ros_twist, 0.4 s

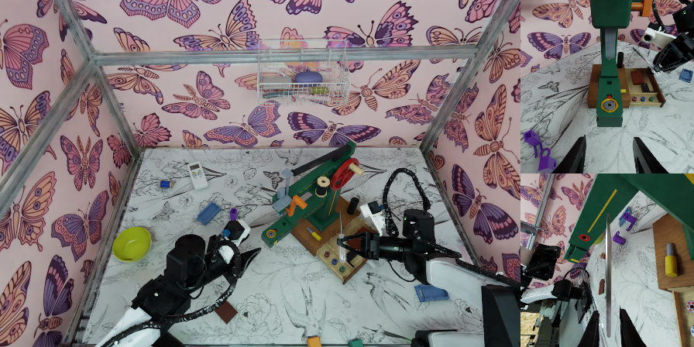R 257 -136 148, 24 95 -21, 42 -30 -86, 17. L 222 103 212, 60 -73 -32, -77 -64 0, 44. Camera -108 70 880, 64 1 -77, 0 -100 -2

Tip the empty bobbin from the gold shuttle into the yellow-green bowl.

right_twist: {linear: {x: -0.018, y: 0.020, z: -0.013}, angular: {x: -0.05, y: -0.20, z: 0.08}}
right_gripper: {position: 0.002}
left_twist: {linear: {x: 0.000, y: 0.000, z: 0.000}, angular: {x: 0.00, y: 0.00, z: 0.00}}
left_gripper: {position: 0.043}
